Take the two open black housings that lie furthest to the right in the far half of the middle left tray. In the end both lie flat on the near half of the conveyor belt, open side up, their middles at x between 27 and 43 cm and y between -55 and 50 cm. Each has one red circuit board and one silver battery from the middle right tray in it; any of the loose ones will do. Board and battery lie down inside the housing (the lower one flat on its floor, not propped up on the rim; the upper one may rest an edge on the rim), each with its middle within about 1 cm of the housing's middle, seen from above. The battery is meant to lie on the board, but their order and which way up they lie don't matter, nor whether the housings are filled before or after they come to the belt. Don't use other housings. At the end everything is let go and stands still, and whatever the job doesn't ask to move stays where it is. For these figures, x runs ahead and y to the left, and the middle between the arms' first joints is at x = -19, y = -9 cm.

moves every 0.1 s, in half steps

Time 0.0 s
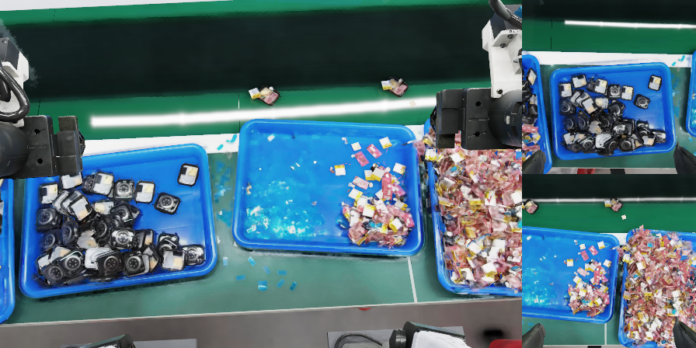C567 R561627319499586551600499504092 L428629311497588547600500506092

R492512504502498500460 L512512503502494502460
R486526505506496498460 L522522503506488502460
R471570522500484502460 L535558518500466502482
R454602535494470506474 L540586528494444500500
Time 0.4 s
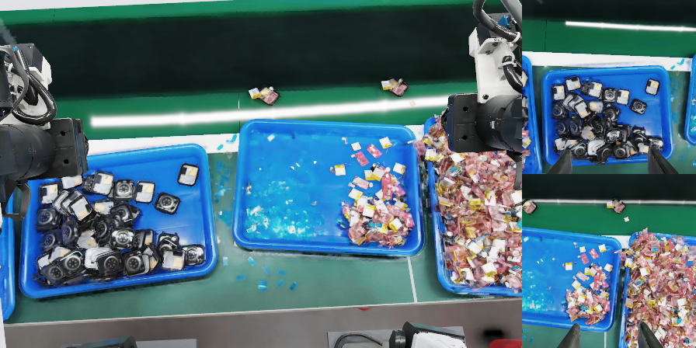C567 R560633321498585552600499506040 L432634313495587548600501508053

R447626543488462505487 L540604532490426495500
R443634545488458505500 L534606532492414496500
R441634543488456505500 L532600532496408498500
R439632540488456505500 L534598534500406498500
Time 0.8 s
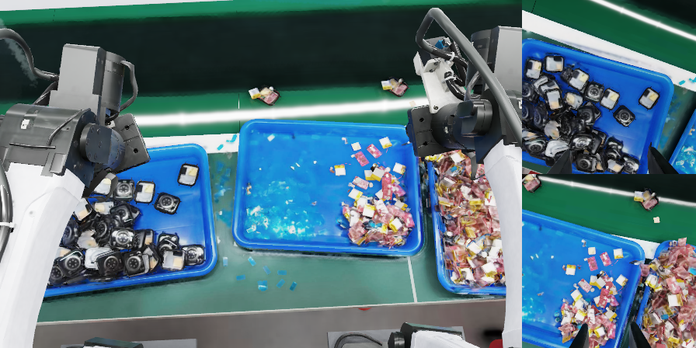C567 R553658331488589544597501525027 L443654319482591536590501543053

R440628538488458505500 L536588540506406496500
R440626536490458505500 L539580546510408495500
R446614531490462505500 L543582547510408493500
R450604525492464506500 L545588547510410493500
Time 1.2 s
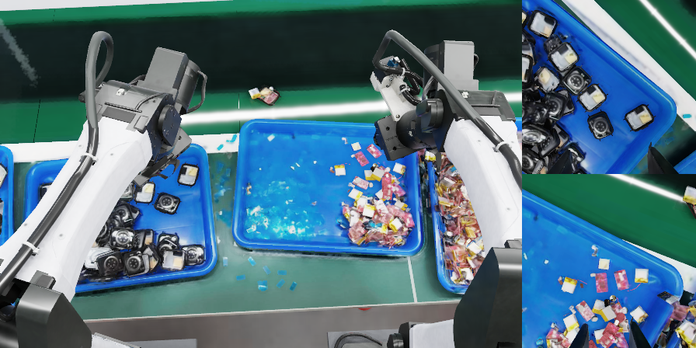C567 R546679338479591536591504542027 L451672325470593522565503576053

R457584519494468504500 L551582547513416491500
R461570514494472504500 L556576543513420487500
R476552507496486500500 L548562539513432489500
R488542501496496496500 L540552534513442489500
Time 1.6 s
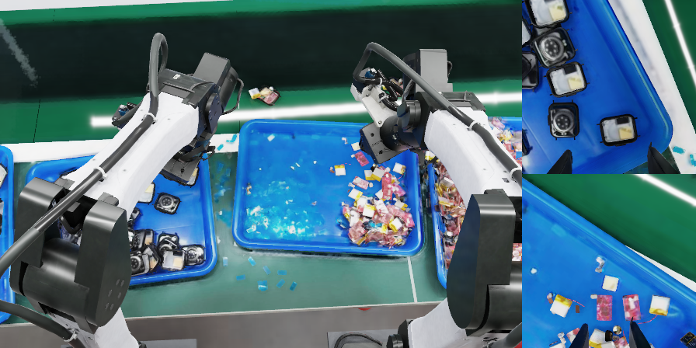C567 R543690341477592531586505551027 L458686330466593511534501594053

R492524498 L519544517505462490500
R494516498 L502542504497478490500
R494510498 L498526502496490492500
R492508498 L498518498496494496500
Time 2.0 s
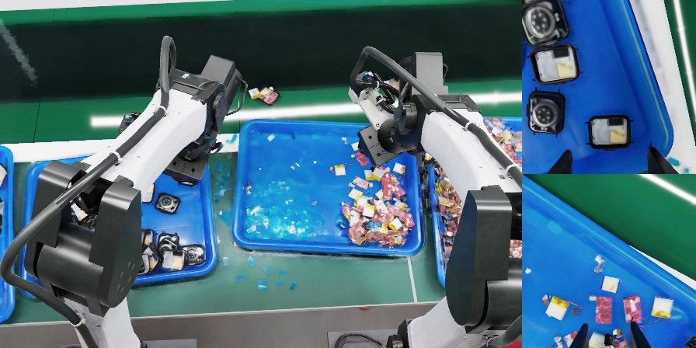C567 R543692341478593530586504551027 L460691331469595508524500597053

R492508498 L496514496
R492508500 L496512498
R492508500 L496512498
R492506500 L496512498
R492506500 L496512498
R492506500 L496512498
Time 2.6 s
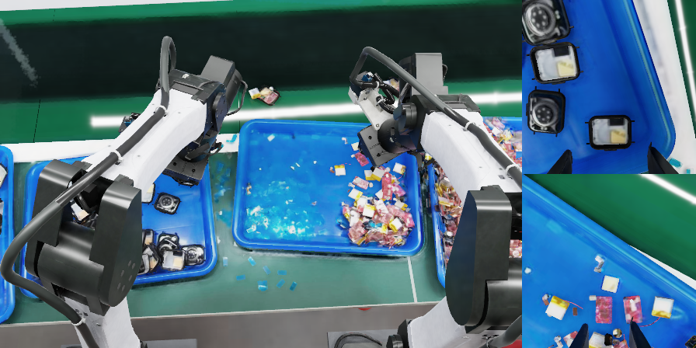C567 R543692341478593530586504551027 L460691331469595507523500597053

R492506500 L496510498
R492506500 L496506498
R494506500
R496506498
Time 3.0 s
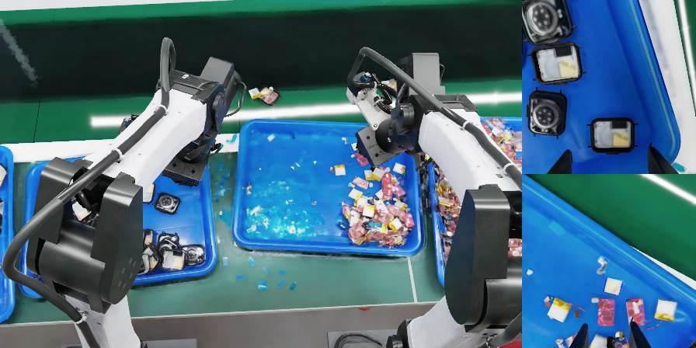C567 R542692341478593530586504551027 L460692330469595506522501598053

R498504498
hold
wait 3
R500510498 L502510502
R500520494500502496500 L504518502500500496500
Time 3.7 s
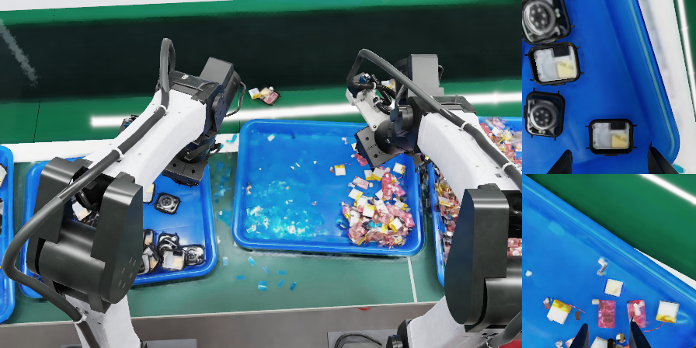C567 R542693341478593530586504551027 L460693331469595506522500598053

R499532490 L504530502
R499538486500502494500 L504536500498500494500
R503538490500504494500 L504534498496500494500
R505534490498504492500 L502532496494500492500
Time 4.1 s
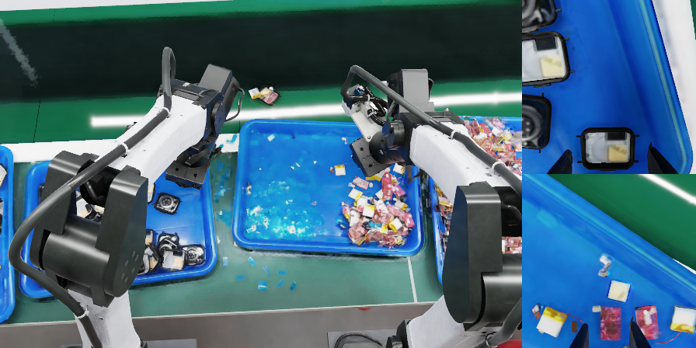C567 R542699339480593531586501550027 L460698331472596507521499598053

R504532492494504494500 L500530494492502496500
R505534490490502495500 L501532490490502499500
R503534488488502497500 L501534488488504501500
R503542486486500499500 L503540488486504501500
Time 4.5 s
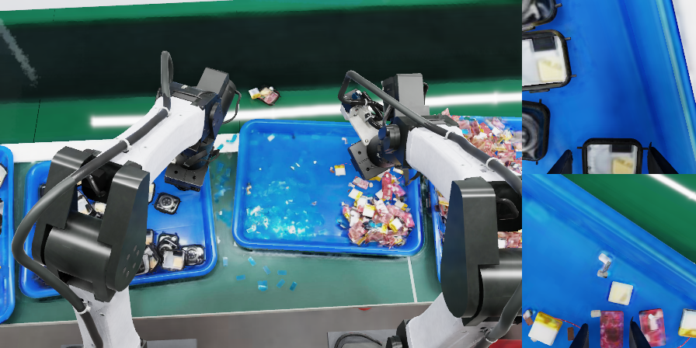C567 R542702339482594530587500550027 L460701331473596504519501598052

R501546484484500499482 L503542488486504501480
R501550480482500499482 L503546486484504501480
R499530478488500501492 L501528484488504501489
R499512482494500502493 L505508490494504498490
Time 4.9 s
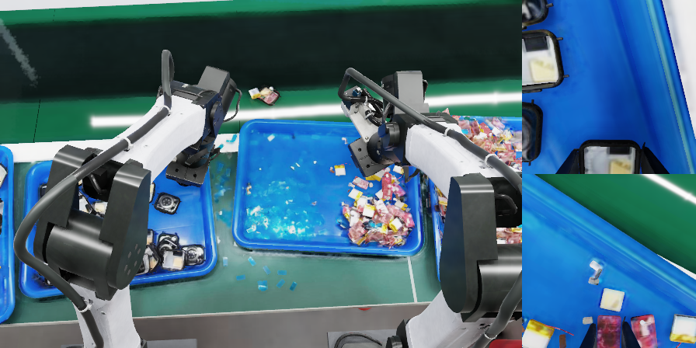C567 R542702340484594532587499549016 L460701332473596505519500598043

R499490488500500502494 L506488496500504496490
R498470494508500502494 L508466500508504494490
R498452498514500503490 L510450505512504493490
R498434508520500503490 L509432511519504491490
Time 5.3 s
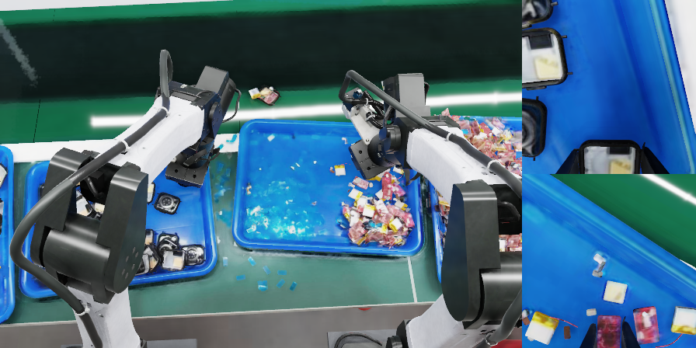C567 R542701339484593532587498549016 L460700331474596505519500598043

R491410519518498503490 L511414519519512491490
R485398523514496503490 L511404523514522493490
R447422543506492502490 L516428533506544496490
R414444559504488504490 L519448545500562500490
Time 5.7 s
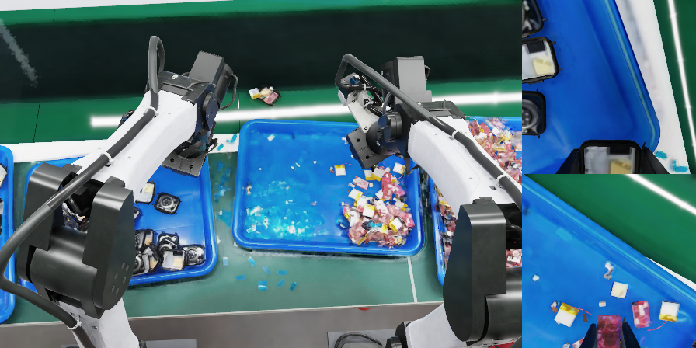C567 R537690342482592534585497552016 L462691334478597513529494595043

R400470556498488504490 L523462551498574502490
R409492545494492504490 L525472558498582504490
R430490540496496502490 L525482556496584504490
R442482539500496502490 L525484556496586506490
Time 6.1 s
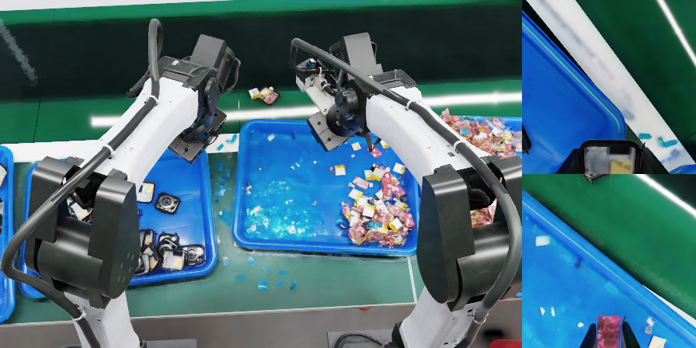C567 R522691348478593528581502559016 L464689341483597517562497579043

R467498524500500500490 L527482558498588506490
R487516509500502496490 L527482560500588506490
R500512506 L527482556498588506490
R504506504 L525482554498588506490
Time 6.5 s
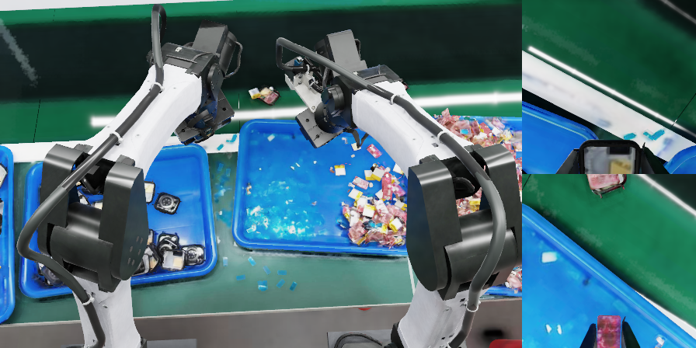C567 R519692349479594528581501559016 L467689349488597520588501548043

R504502500 L527482554498588508490
L525482552498588508490
L527484552500590508490
L525484552500590508490
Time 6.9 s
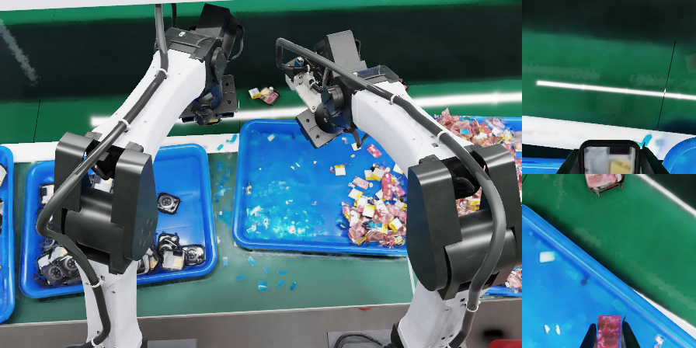C567 R519693349479594528581501558016 L471689357493597522599505510043

L525484552502588508490
L527484552502588508490
L527488550504588508490
L527492550504588508490
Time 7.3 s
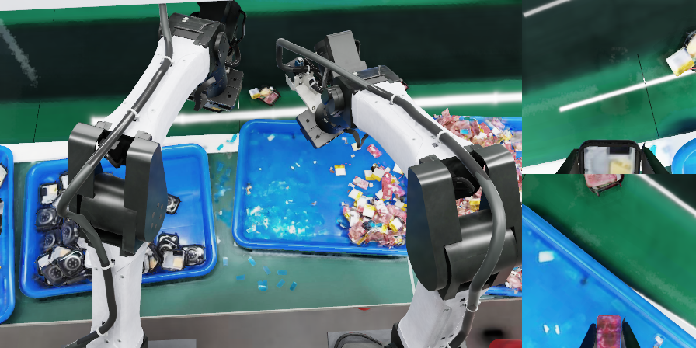C567 R519693349480594528581500558016 L473690365498597523595509470043

L525504544506588506490
L524512539508586504490
L517524521502564496490
L514528507497542490490
